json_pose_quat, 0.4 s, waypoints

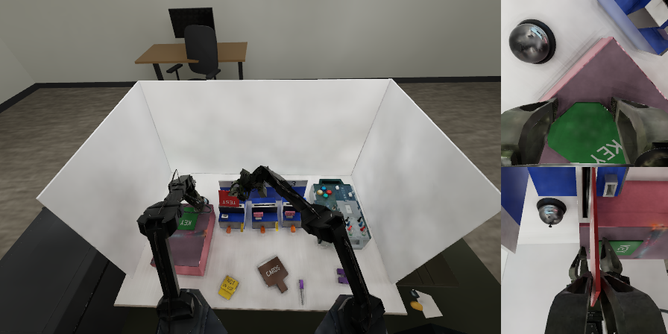R 455 169 235, 1 69 -72, -100 2 1, 3. L 447 344 129, 2 0 -100, -73 -68 -1, 61. Camera -123 36 1010, 69 4 -72, 3 -100 -3
{"right": {"position": [0.455, 0.169, 0.235], "rotation": [0.263, -0.650, 0.662, 0.264], "gripper": 0.003}, "left": {"position": [0.447, 0.344, 0.129], "rotation": [0.003, -0.916, 0.401, -0.010], "gripper": 0.061}}

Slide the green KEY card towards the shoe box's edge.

{"right": {"position": [0.456, 0.168, 0.238], "rotation": [0.265, -0.648, 0.664, 0.263], "gripper": 0.000}, "left": {"position": [0.428, 0.357, 0.129], "rotation": [0.000, -0.918, 0.397, -0.007], "gripper": 0.062}}
